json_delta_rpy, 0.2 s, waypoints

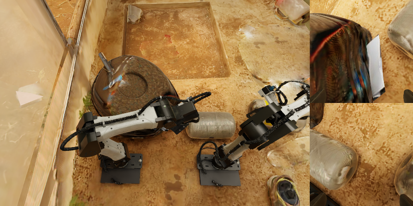R 188 -386 172, 37 44 -82, 41 -87 -28, 94. L 165 -6 193, 53 -10 -84, -67 -66 -34, 94. Camera -195 48 957, 48 3 -88, 2 -100 -2

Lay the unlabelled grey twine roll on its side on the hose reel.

{"right": {"position": {"x": -6.1, "y": 0.0, "z": -9.7}, "rotation": {"roll": 6.5, "pitch": -6.2, "yaw": -0.6}}, "left": {"position": {"x": -13.8, "y": -29.3, "z": -21.1}, "rotation": {"roll": -2.3, "pitch": -2.9, "yaw": -1.1}}}
